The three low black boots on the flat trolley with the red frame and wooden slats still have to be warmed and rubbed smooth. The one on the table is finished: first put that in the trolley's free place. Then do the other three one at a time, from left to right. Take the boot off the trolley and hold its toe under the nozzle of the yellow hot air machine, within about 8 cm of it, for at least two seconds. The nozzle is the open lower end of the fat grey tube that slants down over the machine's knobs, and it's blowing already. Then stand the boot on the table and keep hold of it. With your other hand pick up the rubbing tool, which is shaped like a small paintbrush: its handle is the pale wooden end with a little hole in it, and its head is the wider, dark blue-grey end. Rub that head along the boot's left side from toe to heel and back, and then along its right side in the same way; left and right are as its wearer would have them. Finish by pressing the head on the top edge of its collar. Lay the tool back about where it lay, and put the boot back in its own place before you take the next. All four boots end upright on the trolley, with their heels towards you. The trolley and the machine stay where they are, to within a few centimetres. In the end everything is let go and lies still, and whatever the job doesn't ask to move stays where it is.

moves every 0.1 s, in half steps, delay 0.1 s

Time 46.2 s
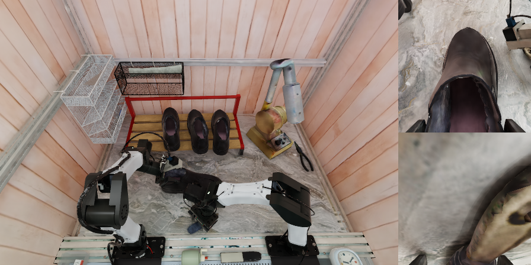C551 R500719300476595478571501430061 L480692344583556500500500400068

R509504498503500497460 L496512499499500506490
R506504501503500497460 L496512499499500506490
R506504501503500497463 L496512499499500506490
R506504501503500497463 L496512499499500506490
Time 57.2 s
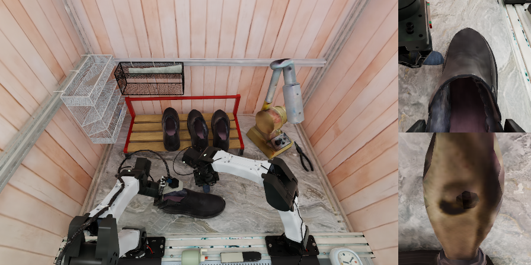C551 R506706343498599511598500518033 L482692321583555498498500400068

R403482458455516541490 L493512513502496507490
R403478458455516543490 L493512513502496507490
R413476459458512537490 L493510513502496507490
R407476459456512539490 L493512513502496507490
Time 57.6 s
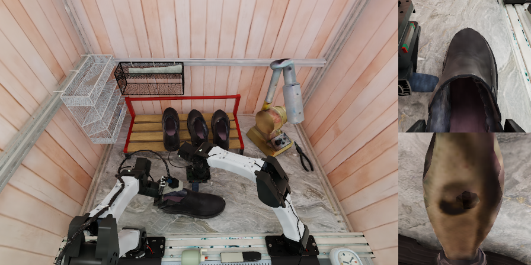C551 R495706343483599500598517508033 L482692321583555498498500400068

R396474461453514542490 L493512513502496507490
R411474460459510535490 L493510513502496507490
R409478458456510537490 L493512511504496507490
R404478456450510537490 L491512510504496507490
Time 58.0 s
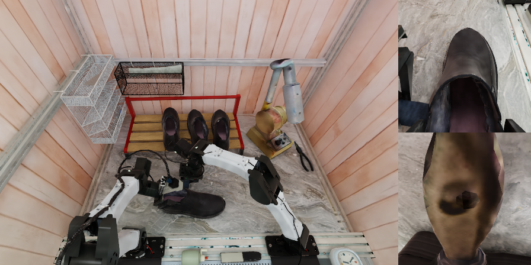C551 R484706343470595490595530498033 L482692321583555498498500400068

R386480452442510544490 L491512510502496507490
R379484448440508545490 L491514510502496509490
R392486445438508543490 L491514510502496509490
R401482443439508541490 L491514510502496509490
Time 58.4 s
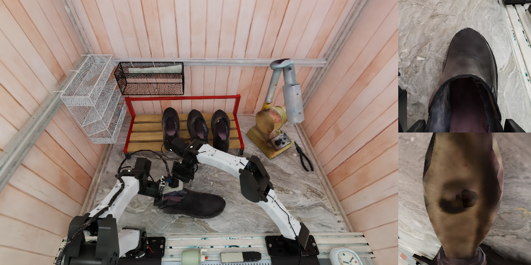C551 R471709343456587477589542483033 L482692321583555498498500400068

R438478450454504528490 L491514510502496509490
R471474456470500515490 L491514510502498509490
R506468466487492503490 L491514510502498509490
R527468472497488495490 L491514510502498509490
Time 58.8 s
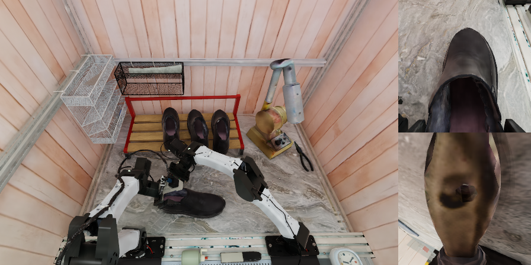C551 R466712343448580470585545472033 L482692321583555499499499400068

R551468475507484487490 L491512510504498507490
R575466477517480481490 L491512510504498507490
R596458476525476475490 L491512510504498507490
R605454474527474472490 L491512510504496507490
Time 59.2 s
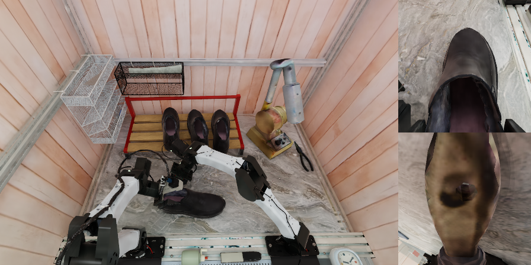C551 R472712343454585474588541478033 L482692321583555498499499400068

R578456474519478480490 L491512510504496507490
R579456472520476478490 L491512510504496509490
R586460467518476476490 L491514510502498509490
R578462467515478479490 L491514510502498509490
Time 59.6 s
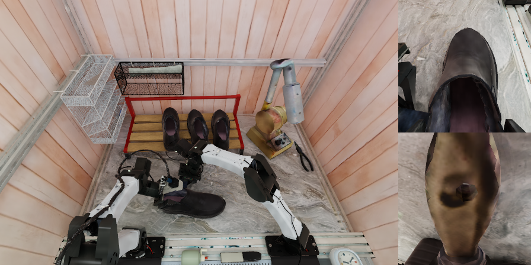C551 R484710344468593483594531490033 L482692321583555498499499400068

R584460469516476475490 L491514510502498509490
R590462468519474472490 L491512510504496509490
R573466468514476477490 L491512512504496509490
R580468468515474473490 L491512512504496509490
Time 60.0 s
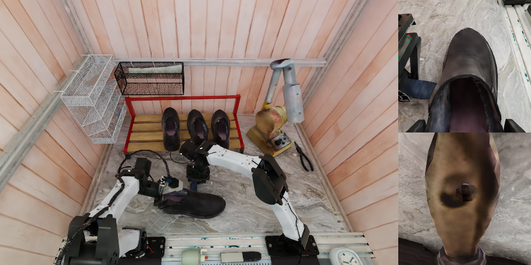C551 R496709344481598493598519501033 L482692321583555498498499400068

R586472467516472469490 L491514512502496509490
R599474466521468464490 L491514512502496509490
R603474467522468460490 L491514512502496509490
R595474465524466459490 L491514512502496509490
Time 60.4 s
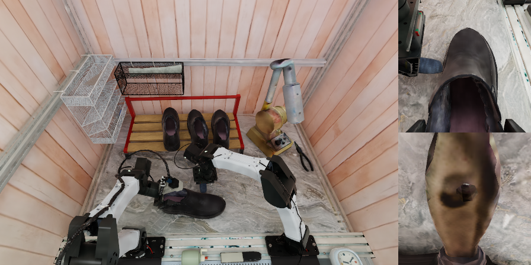C551 R506708343494600505599505512033 L482692321583555498498500400068

R587476465524466459490 L490514514502494509490
R573478462523468462490 L490512514502494509490
R563480462523470466490 L490512514502494509490
R543478473518478476490 L490514514502494509490
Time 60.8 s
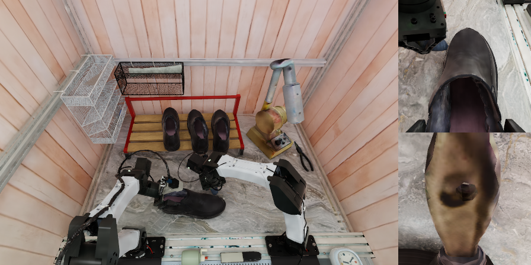C551 R518707341511597521595484526033 L482692321583555498497500400068

R528476488514484485490 L490514514502494509490
R513472505512492495490 L490514514502494509490
R509468514511494498490 L490514514502494509490
R505464522512496501490 L491514512502496509490
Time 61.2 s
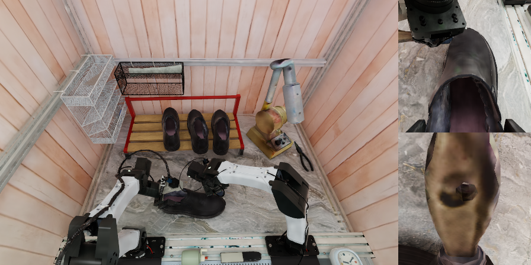C551 R522707339518594528591473532033 L482692321583555498498499400068

R503462523512498503490 L491514512502496509490
R500462525511498505490 L491514510502496509490
R502462525509500506490 L491514510504498509490
R504462526507500506490 L489514510504498509490
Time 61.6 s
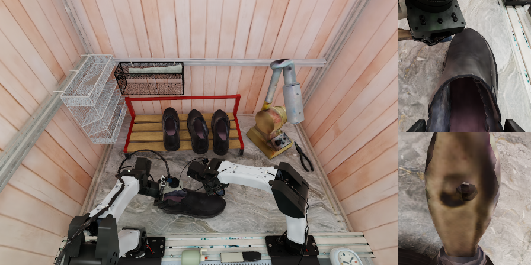C551 R522707340519593530590471533033 L482692321583555498499499400068

R505464522505500505490 L489514510504498509490
R500464518506500508490 L489514510504498509490
R497464514506500508490 L489514510504498509490
R493464511506500508490 L489514510504498509490
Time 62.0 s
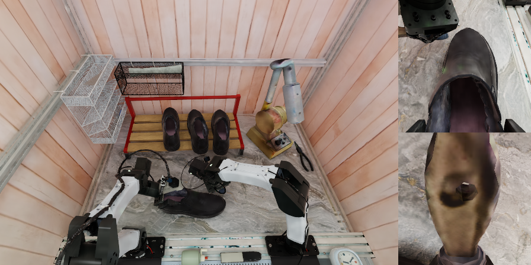C551 R524707342520593530590470532033 L482692321583555498499499400068

R494464509506500508490 L489514510504498509490
R494464509506500508490 L489514510504498509490
R494464509506500508490 L489514510504498509490
R494466509506500508490 L489512510504498509490
R498476508 L489512510504498509490
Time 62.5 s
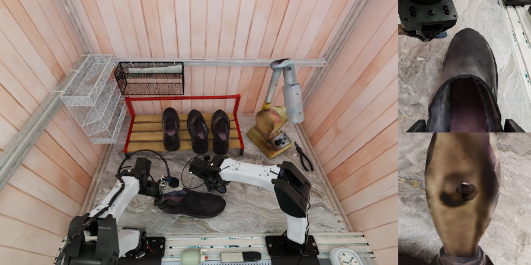C551 R523704343518593531590472532033 L482692321583555498499499400068

R501490502 L489512510504498509490
R504502501 L489512510504498509490
R502504499 L489512510504498509490
R500504500 L489512510504498509490
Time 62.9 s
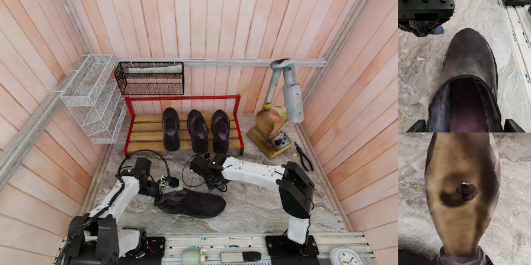C551 R523702344516593533591473532033 L482692321583555498499499400068

L491512510504498509490
L489512510504498509490
L489512510504498509490
L489514510504498509490
L489512510504498509490
L489512510504498509490
L489512510504498509490
L489512510504498509490
L489512510504498509490
L489512510504498509490
L489512510504498509490
L491512510504498509490
L489512510504498509490
R499500496495482497490 L489512510504498509490
R498494491491464496490 L491512510504498509490
R501486480485444492490 L489512510504498509490
R504480466481428493490 L489512510504498509490
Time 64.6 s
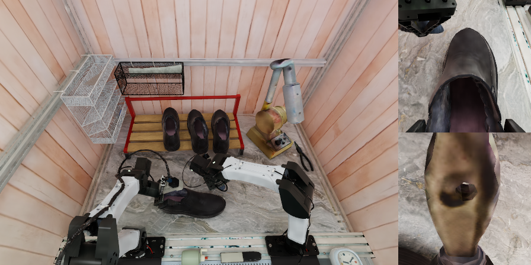C551 R523702344516593533587471540033 L482692321583555498499499400068

R504474448478420497490 L489514510504498509490
R503468437475414500490 L489512510504498509490
R496472429475412502490 L489512510504498509490
R494480420475410500490 L489512510504498509490
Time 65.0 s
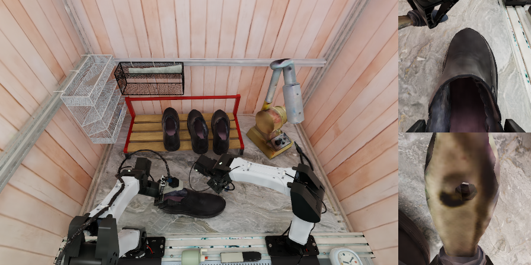C551 R525698339510595529565472570033 L482692321583555498499499400068

R496488413475408500490 L489512510504498509490
R497490409475406500490 L489512510504498509490
R499492411475408500490 L491512510504498509490
R499492411478408499490 L489512510504498509490
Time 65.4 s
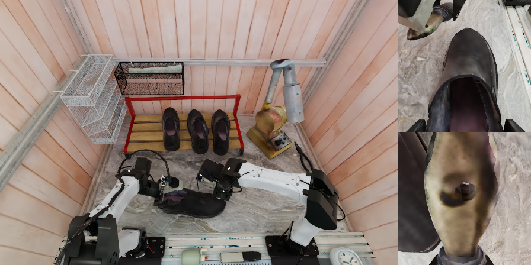C551 R525696329501598522529479593033 L482692321583555498499499400068

R499500409478408497490 L489512510504498509490
R502506408477408494490 L489512510504498509490
R501512410477408492490 L489512510504498509490
R503514410477408492490 L489512510504498509490
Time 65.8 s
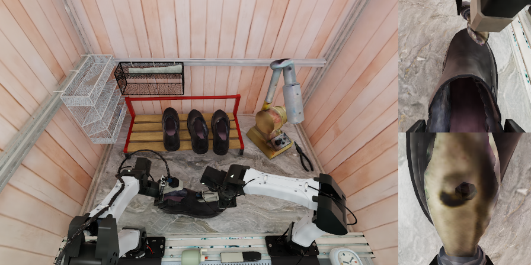C551 R524696319498599514486486598033 L482692321583555498499499400068

R505516411477408492490 L489512510504498509490
R507518411477408492490 L489512510504498509490
R508518417477408492490 L489512510504498509490
R509522420478408490490 L489512510504498509490
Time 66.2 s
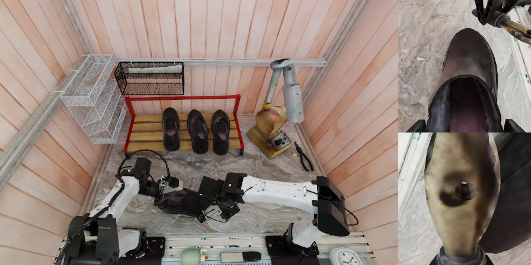C551 R523699309499600507445494583033 L482692321583555498499499400068

R511526431478414490490 L489512510504498509490
R511534437478420489490 L489512510504498509490
R515536448480432487490 L489512510504498509490
R513536456482440488490 L489512510504498509490
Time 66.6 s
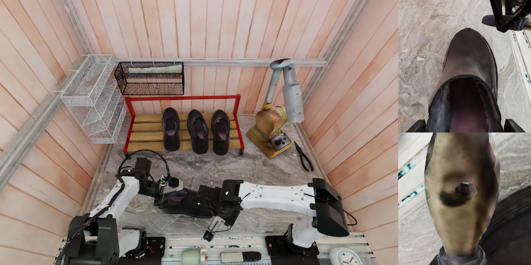C551 R522701302501600502416500555033 L482692321583555498499499400068

R513528462484456490490 L491512510504498509490
R512524468483470492490 L489512510504498509490
R513518470485482494490 L489512510504498509490
R513514472487488495490 L489514510504498509490
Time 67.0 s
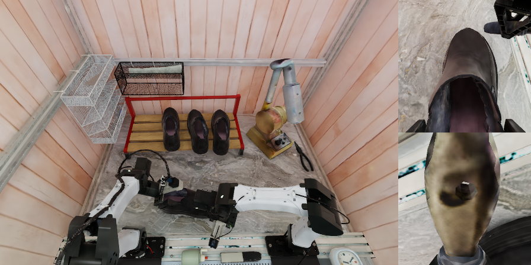C551 R522704300505600500407505537033 L482692321583555498499499400068

R512512474487494495490 L489512510504498509490
R513512472487496495490 L489512510504498509490
R513512472487496495490 L489512510504498509490
R512510474488496497490 L489512510504498509490
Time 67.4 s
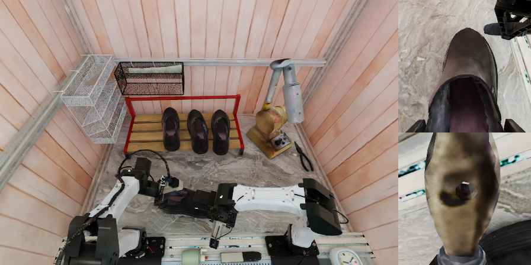C551 R522705300506600500406505534033 L482692321583555498499499400068

R512508476489498495490 L489512510504498509490
R510506484493498496490 L489512510504498509490
R504500491 L489512510504498509490
R505500495 L489512510504498509490
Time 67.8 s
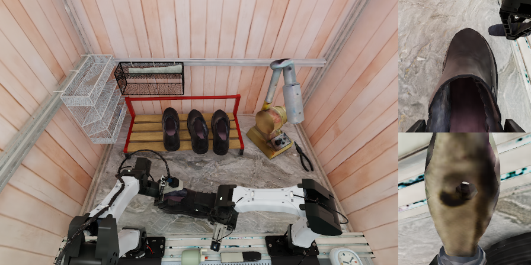C551 R523706297506600495406508533033 L482692321583555498499499400068

R507500498 L489512510504498509490
R506500499 L489512510504498509490
R504500501 L489512510504498509490
L489512510504498509490
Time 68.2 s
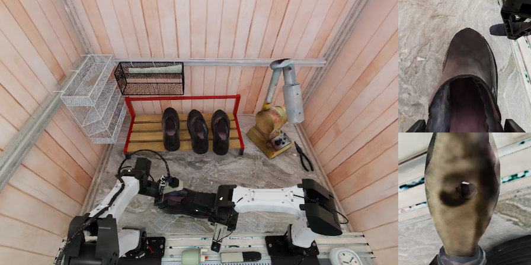C551 R524706297507600494406509533033 L482692321583555498499499400068

L489512510504498509490
L489512510504498509490
L489512510504498509490
R481502518499500506490 L489512510504498509490
R461502534497500512490 L489512510504498509490
R446500545502500517490 L489512510504498509490
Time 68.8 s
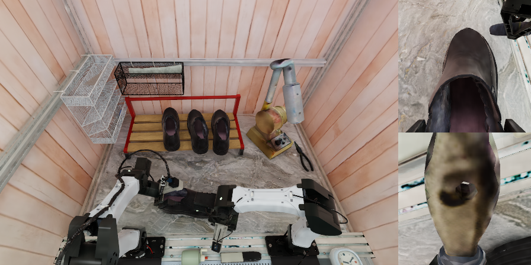C551 R524706297508599494406510532033 L482692321584555498499499400068

R434494552509500523490 L489512510504498509490
R425486531508498529490 L489512510504498509490
R416484517507496532490 L489514510504498509490
R396482512511494538490 L489514510504498509490
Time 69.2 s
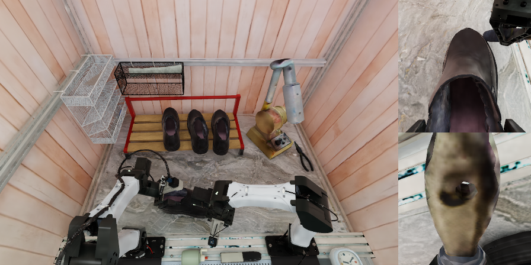C551 R521707300507599493406509532033 L482692321584555498499499400068

R379480514516492543490 L489514510504498509490
R358478515521488548490 L491512510504498509490
R355474521525486549490 L492514508504498509490
R360474528528486546490 L492512506504498509490
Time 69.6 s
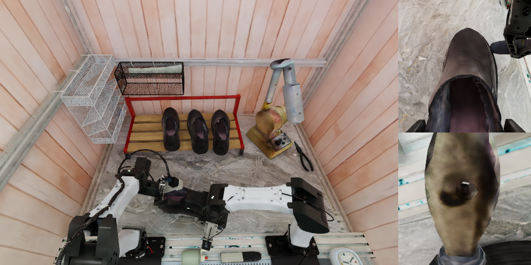C551 R511707298498600494404500527033 L482692322583555499500499400068

R366472536529486542490 L493514504502500509490
R366468542531486540490 L493514504502500509490
R367464546532486539490 L493514502502500509490
R367462550536488539490 L494512501502500507490
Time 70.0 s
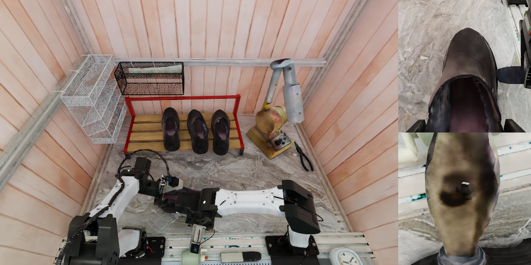C551 R496706298486599501403486517033 L481692322583555500500500400068

R366460552540490538490 L492514500501500506490
R390464548535494533490 L492514498501500506490
R387464551541496535490 L495512497498500508490
R383464552545496534490 L495514497498500508490
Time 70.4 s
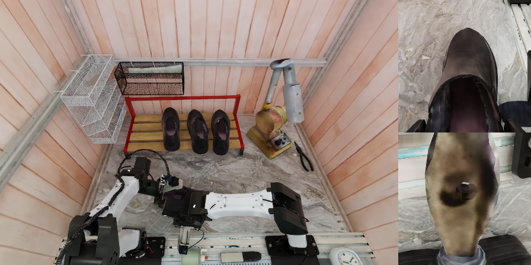C551 R483705300476597510403475507033 L481692323583555501500501400068

R398464549540498530490 L495514497498500508490
R394466555546500530490 L493514496498500508490
R396466555551500527490 L493514494498502508490
R389468558554500525490 L493514494498502508490
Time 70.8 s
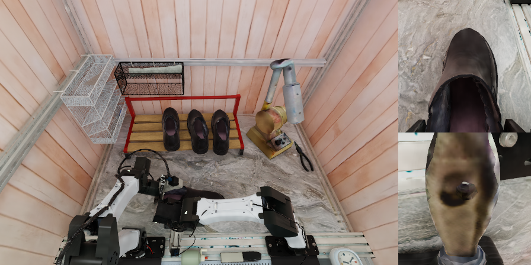C551 R472707301470593522405470497033 L481692323583555501501501400068

R391470560554500523490 L493514494498502508490
R433466550535504519490 L493512494498502508490
R468462538518508512490 L494512492498502508490
R511464523498512508490 L494512492498502508490
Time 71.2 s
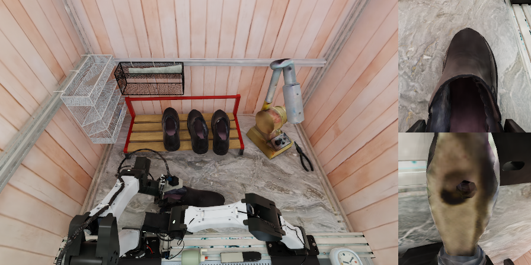C551 R462710303468588534405470487033 L481692323583555501501501400068

R538470513485516501490 L494514492498502508490
R560468506473520500490 L494512492498502508490
R569458502467522502490 L494514492498502508490
R572444499464524506490 L494514492498502508490
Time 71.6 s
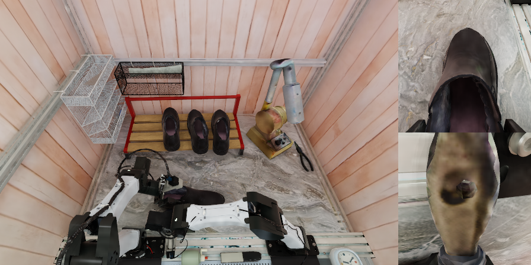C551 R470712302475593527403476492033 L481692323583555501501501400068

R575442497464524506490 L494514492498502508490
R551450502474520506490 L494514492498502508490
R553458502477520503490 L494514492498502508490
R559464502478522499490 L494514492498502508490
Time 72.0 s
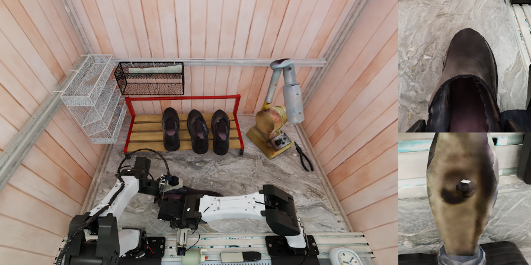C551 R482708300480597513402480504033 L481692323583555501501501400068

R553468502484520500490 L494514492498502508490
R559468502484522498490 L494514492498502508490
R564472499484524496490 L494514492498502508490
R549476500488520499490 L494514492498502508490
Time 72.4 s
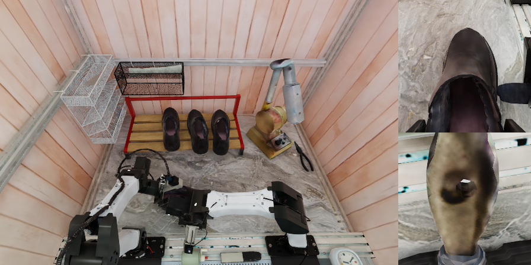C551 R492707300487599505402487513033 L481692323583555501501501400068

R556478499491520496490 L494514492498502508490
R558480498491522496490 L494514492498502508490
R571480505494522492490 L494514492498502508490
R575480512496522491490 L494514492498502508490
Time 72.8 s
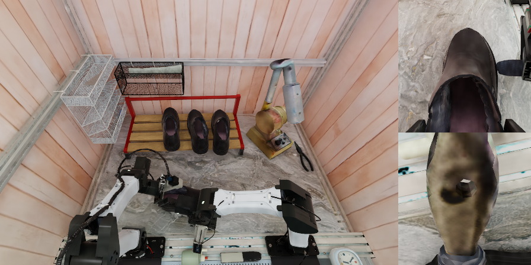C551 R504708298496600501402496520033 L481692323583555501501501400068

R572478524498520491490 L494514492498502508490
R571480529500518490490 L494514492498502508490
R546480523503512497490 L494514492498502508490
R536482521502510499490 L494514492498502508490
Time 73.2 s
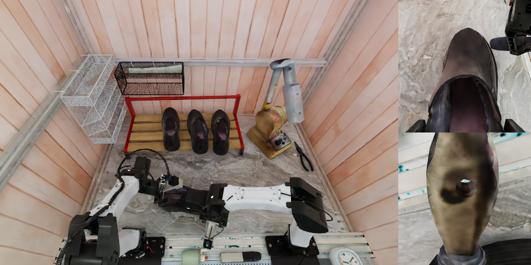C551 R516708301504600498404505528033 L481692323583555501501501400068

R532484522502510499490 L494514492498502508490
R526488510496510499490 L494514492498502508490
R519488496492508500490 L494514492498502508490
R512486482489506502490 L494514492498502508490
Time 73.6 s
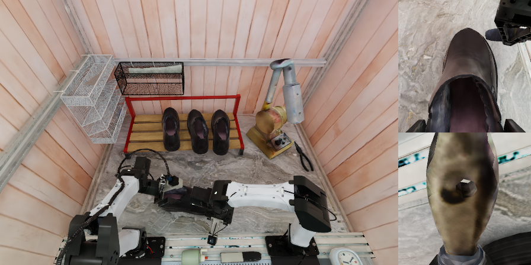C551 R521708303508600497406509532033 L481692323583555501501501400068

R508484475489504503490 L494512492498502508490
R506484475491504504490 L494514492498502508490
R504482476492504506490 L494514492498502508490
R503482478493504504490 L494514492498502508490
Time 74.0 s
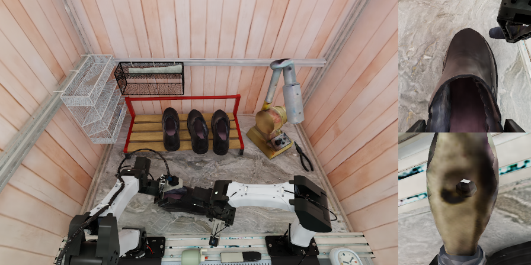C551 R523708300510599491406512532033 L481692323583555501501501400068

R505482481497504505490 L494514492498502508490
R507482481 L494514492498502508490
R508484483501502504490 L494514492498502508490
R502484490501502506490 L494514492498502508490
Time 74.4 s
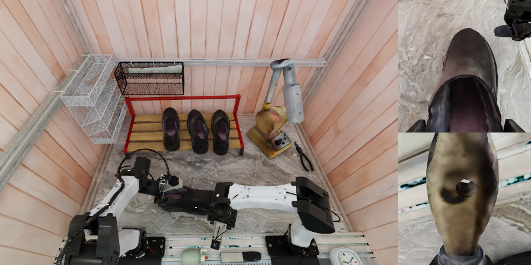C551 R524707297510599490406513530033 L481692323583555501501501400068

R499484496501504506490 L494514492498502508490
R499486498501504504490 L494514492498502508490
R498486500501504506490 L494514492498502508490
R498486500501504506490 L494514492498502508490
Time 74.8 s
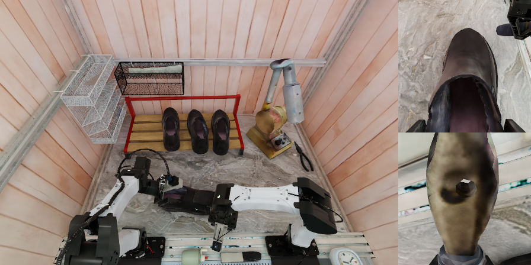C551 R524707296510599490405513530033 L481692323583555501501501400068

R498488500501504504490 L494514492498502508490
R498492500 L494514492498502508490
L494514492498502508490
L494514492498502508490
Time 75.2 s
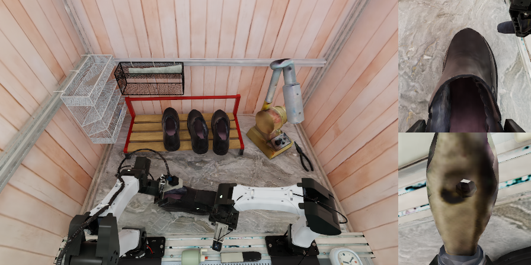C551 R524706296508599490406510531033 L481692323583555501501501400068

L494514492498502508490
R482490514511494498490 L494514492498502508490
R466482529521488497490 L494514492498502508490
R441462541533480500490 L494514492498502508490
